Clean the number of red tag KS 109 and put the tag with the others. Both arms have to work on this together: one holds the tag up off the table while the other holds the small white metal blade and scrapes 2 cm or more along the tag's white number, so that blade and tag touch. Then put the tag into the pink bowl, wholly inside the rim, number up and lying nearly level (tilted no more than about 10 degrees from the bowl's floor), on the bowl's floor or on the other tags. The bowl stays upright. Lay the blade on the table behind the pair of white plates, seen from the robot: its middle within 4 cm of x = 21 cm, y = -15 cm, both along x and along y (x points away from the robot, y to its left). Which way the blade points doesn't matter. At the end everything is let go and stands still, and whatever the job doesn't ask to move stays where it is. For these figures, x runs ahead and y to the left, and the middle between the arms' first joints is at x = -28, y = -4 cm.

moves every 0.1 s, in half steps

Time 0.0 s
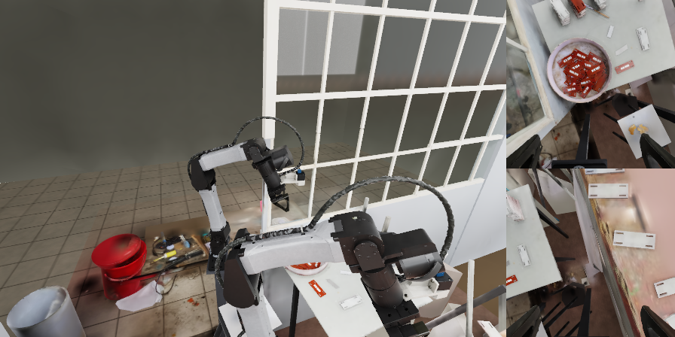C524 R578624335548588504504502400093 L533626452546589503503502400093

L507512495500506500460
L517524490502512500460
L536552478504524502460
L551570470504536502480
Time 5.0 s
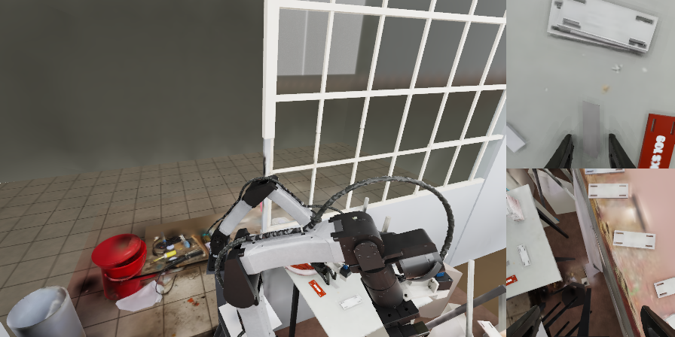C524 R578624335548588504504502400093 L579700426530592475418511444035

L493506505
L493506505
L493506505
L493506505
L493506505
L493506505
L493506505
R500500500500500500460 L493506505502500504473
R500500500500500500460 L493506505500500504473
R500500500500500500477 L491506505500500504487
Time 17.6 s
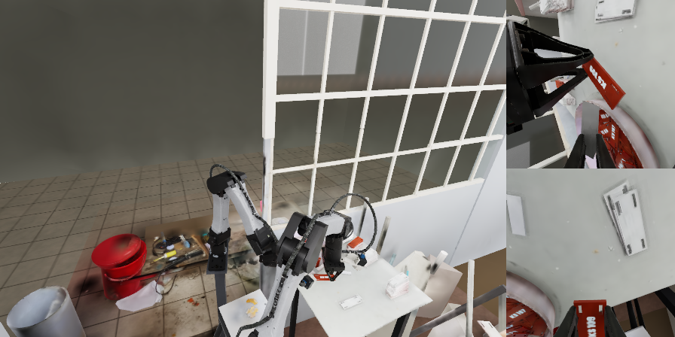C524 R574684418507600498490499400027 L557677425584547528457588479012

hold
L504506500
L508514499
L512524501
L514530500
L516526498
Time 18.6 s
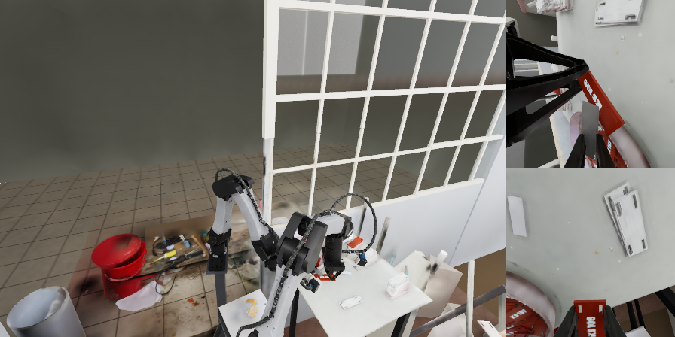C524 R575683418508600498490499400027 L562682424584546528460588475012

L520508500507504505500
L520508500507504505500
L520508498507506505500
L514510498507506505500
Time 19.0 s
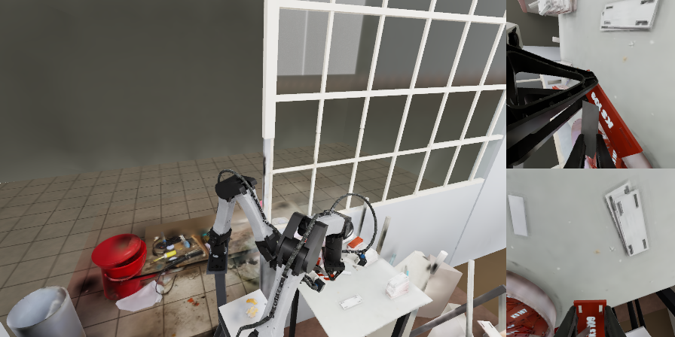C524 R574683418507600499490499400027 L566681424584546528460588475012

L510510499507506505500
L504510500509504507500
L500510500509504507500
L496510500509504507500
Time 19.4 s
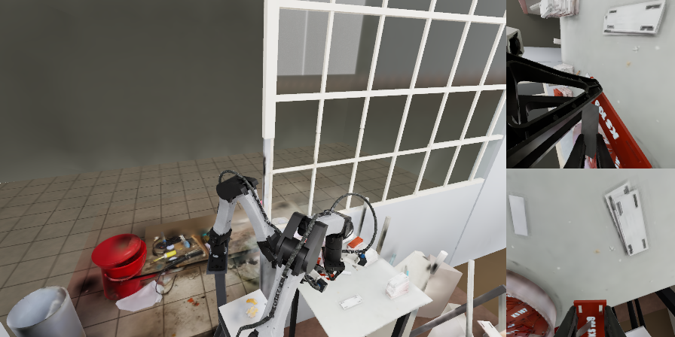C524 R574683418508600499490499400027 L568681424585546527460588475012

L494512503509504507500
L492512503509504507500
L494512503509504507500
L492512503507504507500
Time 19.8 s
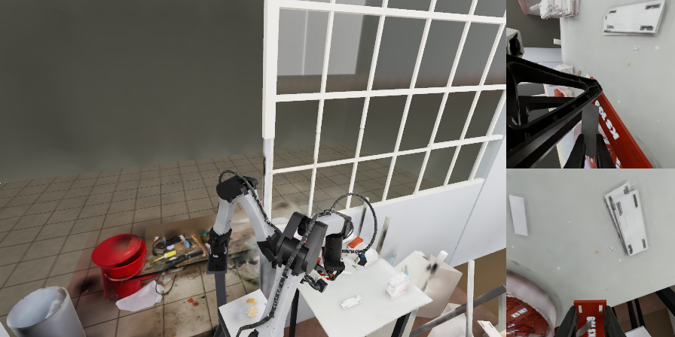C524 R574683418508600499490499400027 L568681424585546527460588476012

L492512503507502505500
L492512503505502505500
L492512503505502505500
L492512503503502506500
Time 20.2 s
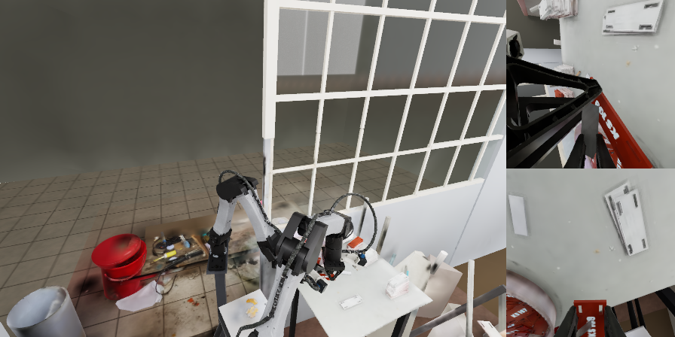C524 R574683418507600499490499400027 L568681424585546527459589477012

L494512503
L494512503
L493508505
L493504505
L491494505
L489486505
L481472512
L474460515
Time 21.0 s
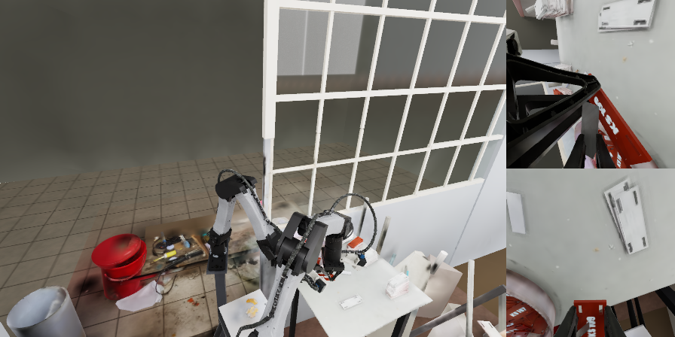C524 R574683418506600498490499400027 L566681425583548527456587480012

L455452530
R504500502 L442444539497498494500
R504502502 L414448541495498491500
R502504502 L396450537490498487500
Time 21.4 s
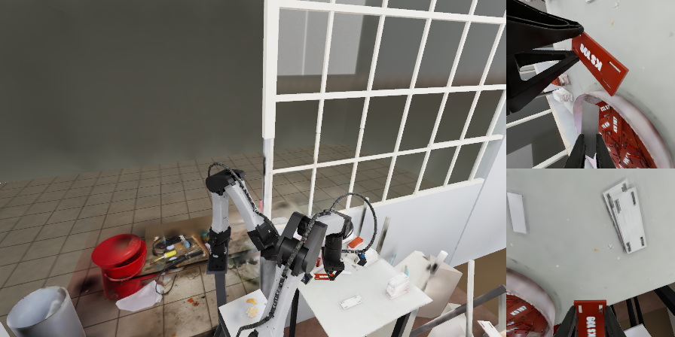C524 R574683418507600499490499400027 L554679432581552528450585484012

R498504516 L377460529490496485500
R494504531 L370466526488492483500
R484502564502498498490 L396470523488488481500
R475506594504498500490 L420474526490484483500
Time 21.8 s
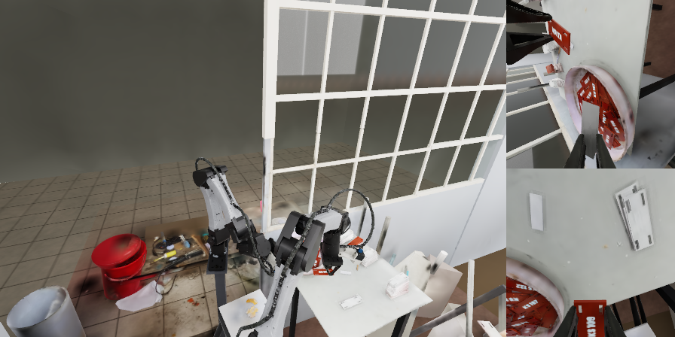C524 R573680423510599501492502400027 L533677434582552524450585486012

R465520611502500502490 L460474523490484483500
R460530616500502504490 L486474516490484483500
R462540601499504506490 L501472510488486481500
R466546587497506506490 L506470503488490481500
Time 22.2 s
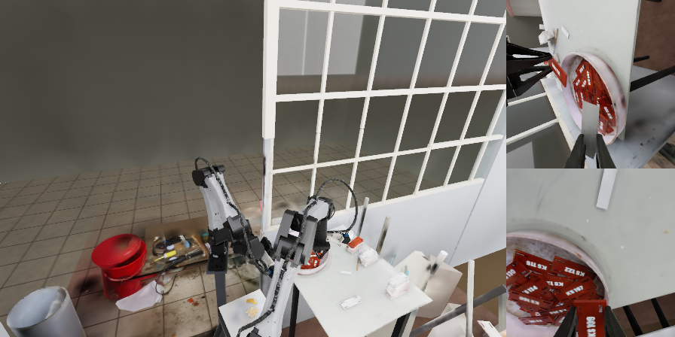C524 R568680443512599506495507400027 L529678437581552528450585485012

R478564555495506507490 L508470499488492481500
R488578532493506507490 L508470497488492481500
R495580511493506505490 L508472497488494483500
R501578508495504505490 L507480495490496487500
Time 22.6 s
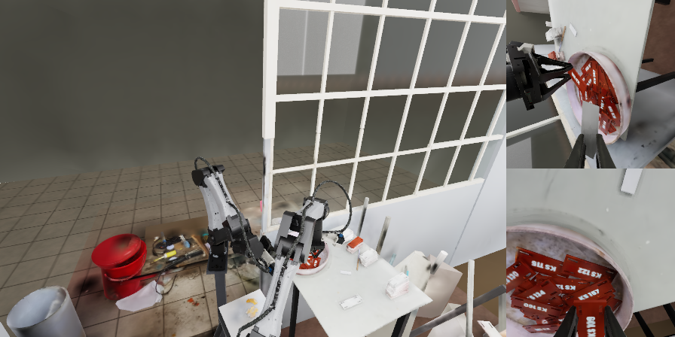C524 R566685448511599505493506400027 L529675437583549528455587481012

R501570506 L505486495493498493500
R501566506 L503494496
R500560504497502504490
R500556502497502504490
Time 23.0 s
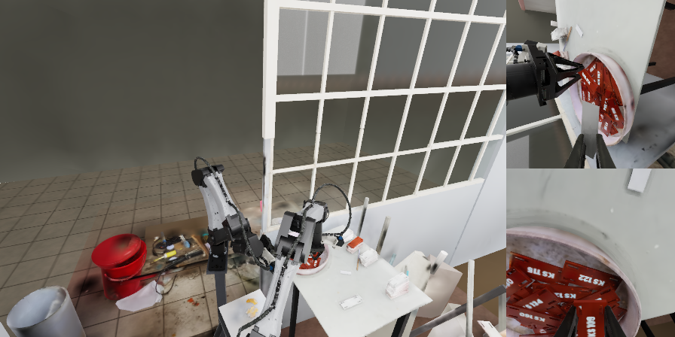C524 R566689449511599505493506400027 L530674437584547528458588479012

R498552500495502505490
R498548500495502505490
R496544500495502505490
R498544498495502505490
R496544498495502505490
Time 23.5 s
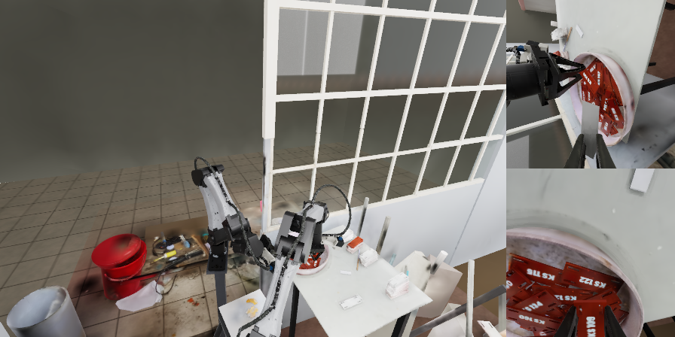C524 R566690449511599506493507400027 L530674437584547528458588479012

R498546498495502505490
R496540497495502505490
R496526498
R498508500
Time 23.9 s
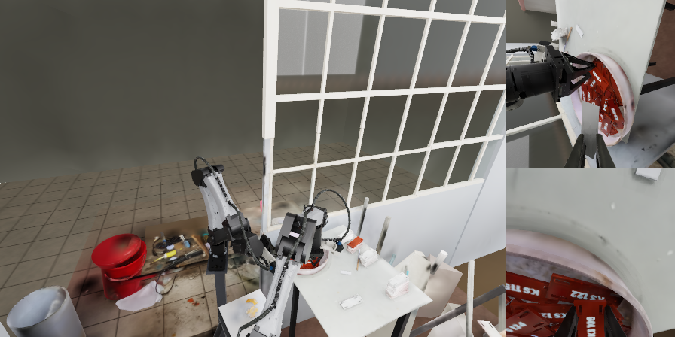C524 R566695448509600502492503400027 L530674437584547528458588479012

R500496504
R500496502
R498496502
R498496502
R498496500
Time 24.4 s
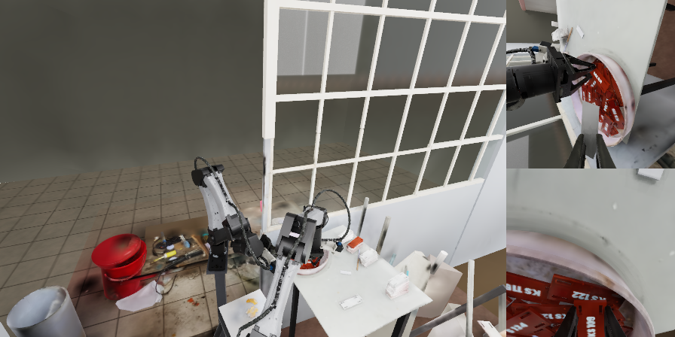C524 R566696448509600503492504400027 L530674437584547528458588478012

R500496500
R500496500
R500496500
R500496500
R500496500
R500496500500500500514
R500496500500500500509
R500496500500500500506
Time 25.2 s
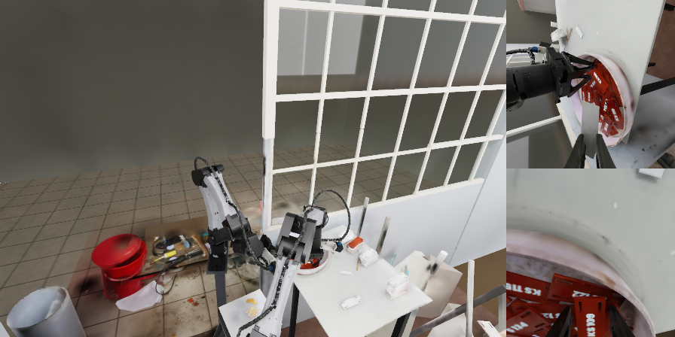C524 R566696449509600503492504400036 L530674437584547528457588479012

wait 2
R500496502
R500496502
R500496502
R502496502
R500486502
R498476500
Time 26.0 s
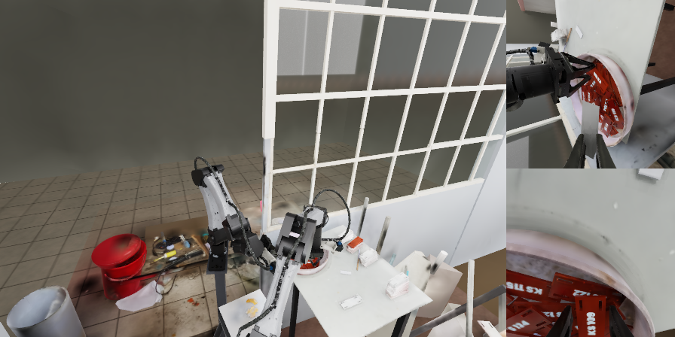C524 R566695449509600503492504400036 L530674437584547528457588479012

R495454495
R492436485
R487416457
R482398432
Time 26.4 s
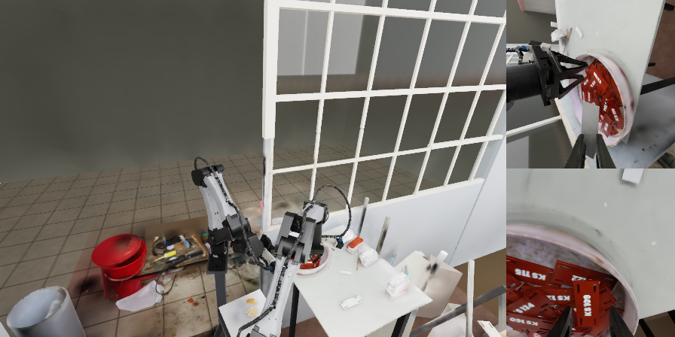C524 R565688446509600502492503400036 L530674437584547528457588479012

R480400388
R485412357
R498438331500500498500
R510456330
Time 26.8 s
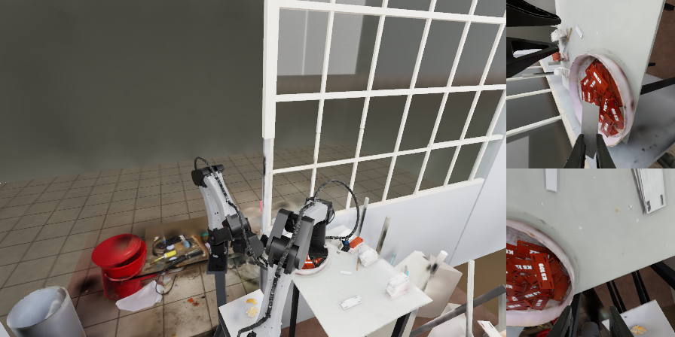C524 R561673422508600502489503401036 L530674437584547528457588479012

R514466331501494494500
R516470335503492494500
R516472335503490494500 L518502496490492503500
R514472335503488494500 L536504494481486506500
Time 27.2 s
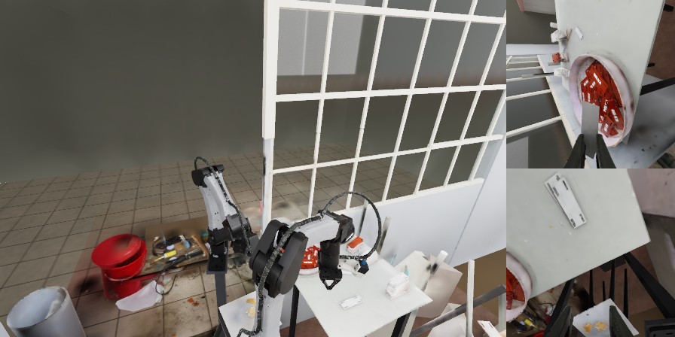C524 R564667393511599503485505401036 L531674436583548528457587477012

R511476344501486494500 L575506483457470513500
R504480352500484496500 L604512479438456520500
R499490387498482500500 L631518468417444526500
R494496418496482502500 L640526459403438530500
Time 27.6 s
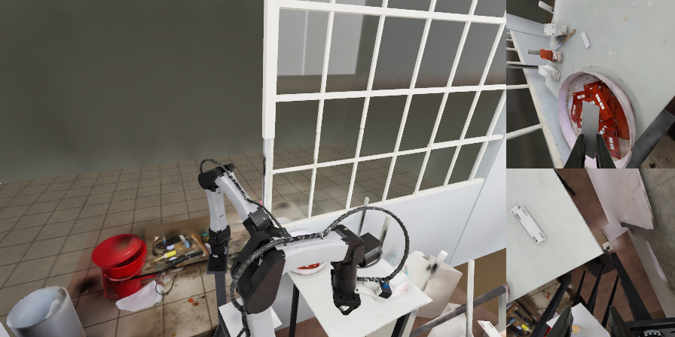C524 R567662370515599504485507401036 L551672432572563530460572444012

R491506459497482504500 L638534457397436534500
R488510483498484504500 L632540456396434539500
R489510493498488504500 L626550457404442540500
R490508497500492502500 L620556455414448539500
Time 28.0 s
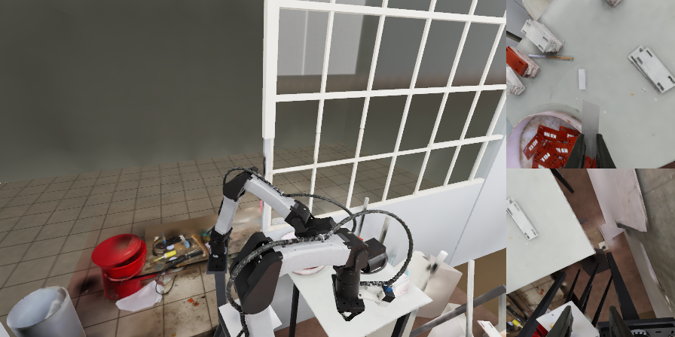C524 R567662367513599504490505401036 L579673426557581513478530407012

R492506497 L612568456438462534500
R494506497 L608576459457474529500
R496506497 L589586467475486523500
R500504498 L572592479486492520500
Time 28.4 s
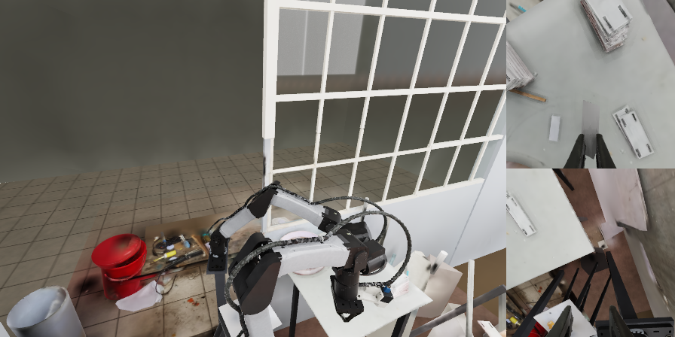C524 R566663367512599504492505400036 L601682418549587500487507401012

L540594497494494517500
L523590507497494512500
L504578514499494510500
L504562514499494506500
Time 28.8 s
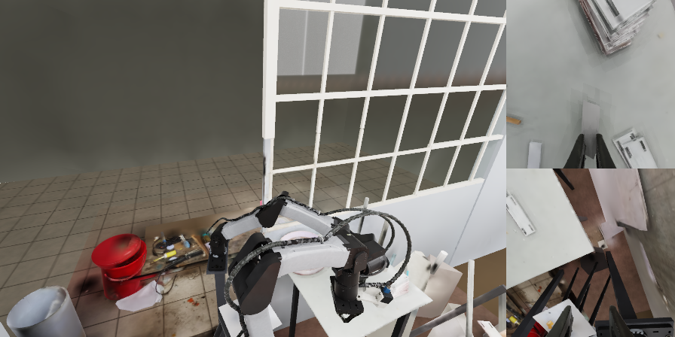C524 R566663367512599504492505400036 L605691417545589500488506401012

L506548513498496504500
L504546514498496504500
L500548514499496506500
L498546514499496506500
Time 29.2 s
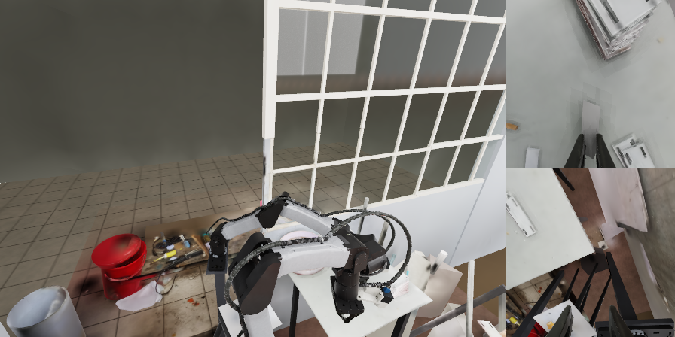C524 R566663367513599505492506400036 L606692416546589499488506401012

L498546514499496508500
L496544517499496508500
L496542517499496508500
L496538517499496506500
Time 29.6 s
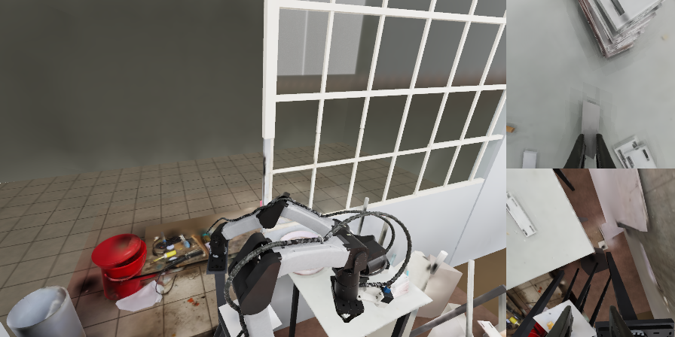C524 R566663367513599505492506400036 L606694417545589499488505401012

L496534515501496506500
L497526508
L498512500
L500504498
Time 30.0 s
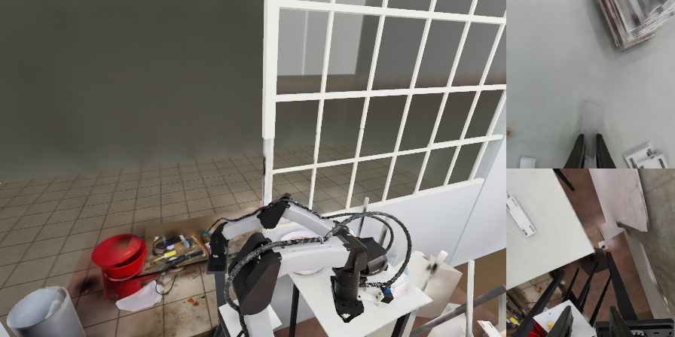C524 R566663367513599505492506400036 L605697419543590500489505401013

L500504498
L500504498
L500504498
L500504498
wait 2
L498504498
L498504498
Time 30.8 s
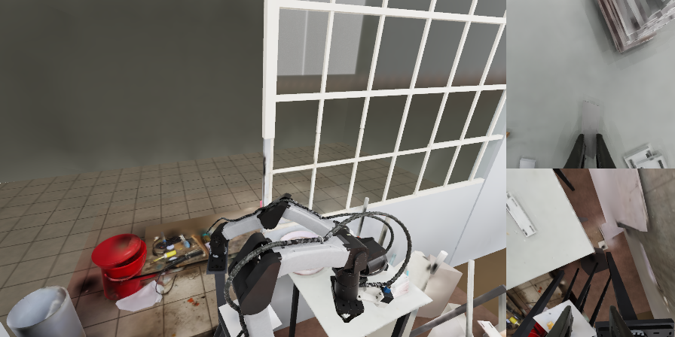C524 R566663367513599505492506400036 L606697419544590500490505401013

L496504500
L498504500500500500521
L498504500500500500520
L496504500500500502513
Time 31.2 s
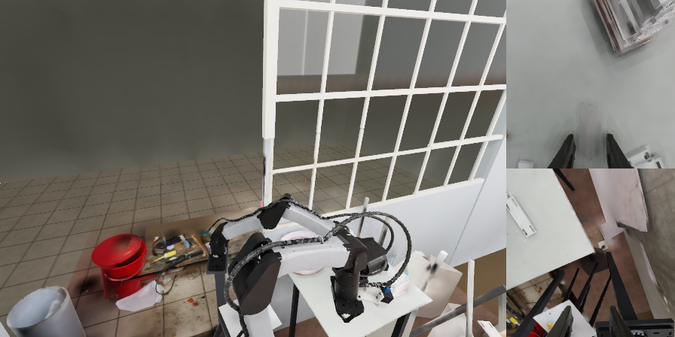C524 R566663367513599505492506400036 L606697418544590499489504401031

L494504503
L494504503
L494504503
L494504503
L494504503
L492494503
L490482501
L478456505
L464430506
L435398512
L414366518
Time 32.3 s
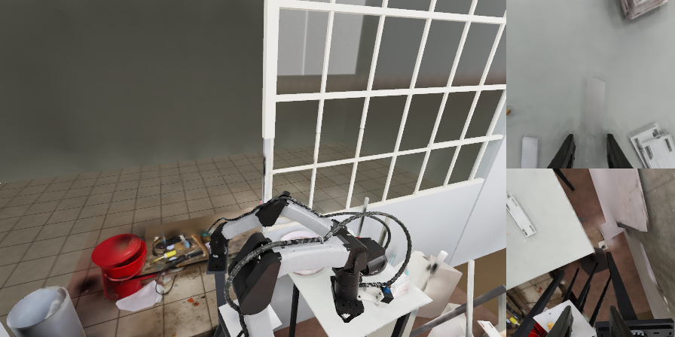C524 R566663367513599505492506400036 L597697421536593502490506401032

L414336518497500488500
L423316511493500479500
L444338503493500475500
L458374501493500479500
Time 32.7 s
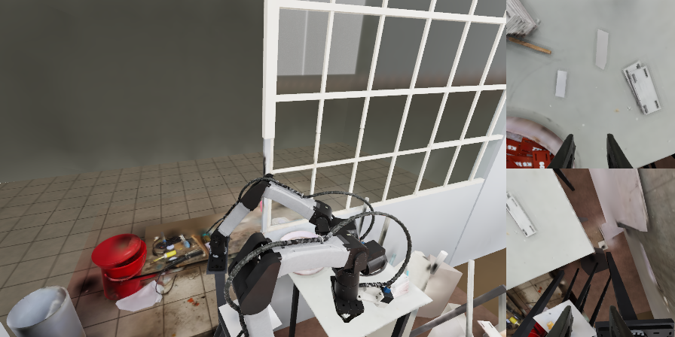C524 R566663367513599505492506400036 L583679424537593501490505401032

L482416498496500484500
L494442499499500488500
L502448498498500486500
L506446497498500486500
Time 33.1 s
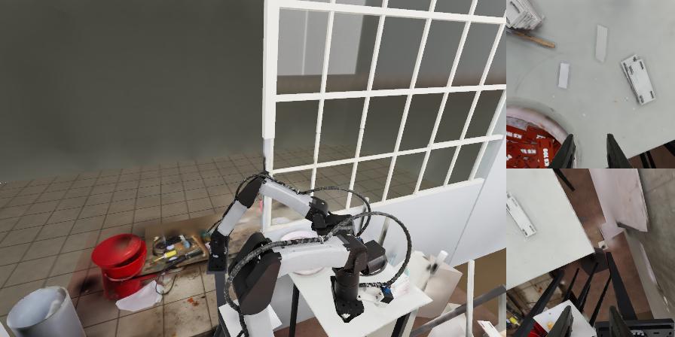C524 R566663367513599505492506400036 L581677425537593501490505401032

L507444495496500484500
L511440495496500482500
L511442495496500484500
L512452497496500486500
